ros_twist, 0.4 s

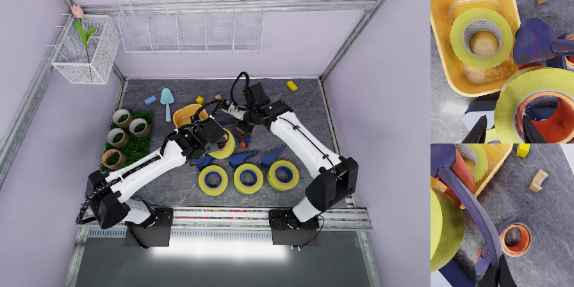R 379 -75 170, 36 34 -87, 88 -44 19, 4. L 281 63 151, 44 -5 -90, 24 -96 17, 40. Camera 0 0 851, 38 3 -93, 2 -100 -3

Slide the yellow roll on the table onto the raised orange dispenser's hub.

right_twist: {linear: {x: 0.000, y: 0.001, z: 0.000}, angular: {x: 0.00, y: 0.00, z: -0.01}}
right_gripper: {position: 0.000}
left_twist: {linear: {x: -0.001, y: 0.002, z: 0.008}, angular: {x: 0.00, y: -0.01, z: 0.00}}
left_gripper: {position: 0.042}
